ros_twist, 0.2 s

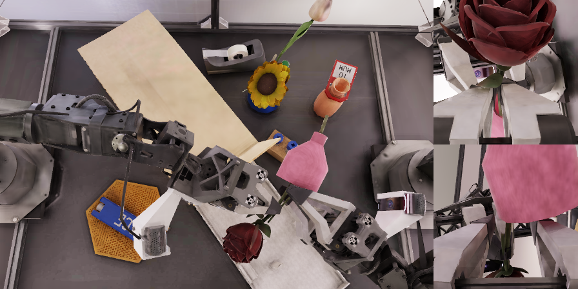R -82 -113 313, 64 75 16, 9 13 -99, 30. L -95 -82 326, -34 -84 -43, 21 38 -90, 0. Camera -148 -5 773, 30 0 -95, 1 -100 1

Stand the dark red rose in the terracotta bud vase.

right_twist: {linear: {x: 0.020, y: 0.022, z: 0.011}, angular: {x: 0.06, y: 0.00, z: -0.02}}
right_gripper: {position: 0.030}
left_twist: {linear: {x: 0.000, y: 0.000, z: 0.000}, angular: {x: 0.00, y: 0.00, z: 0.00}}
left_gripper: {position: 0.000}
